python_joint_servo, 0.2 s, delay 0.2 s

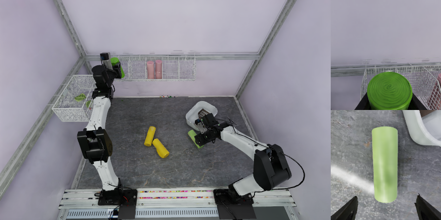R joints 22 89 58 -41 -2 -5, 304 -174 85, 28 16 -95, 47 -88 -1, 75. L joints 6 111 109 7 12 -3, 601 339 434, 99 -10 8, -10 -99 3, 44. Camera -118 58 896, 63 -1 -78, -1 -100 0
right.servo_j([0.385, 1.546, 1.013, -0.716, -0.033, -0.087])
right.gripper.move(0.075)
left.servo_j([0.106, 1.940, 1.902, 0.126, 0.216, -0.056])
left.gripper.move(0.044)

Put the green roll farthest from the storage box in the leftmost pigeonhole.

right.servo_j([0.391, 1.608, 0.935, -0.569, -0.033, -0.099])
right.gripper.move(0.076)
left.servo_j([0.106, 2.236, 2.214, 0.100, 0.292, -0.103])
left.gripper.move(0.000)
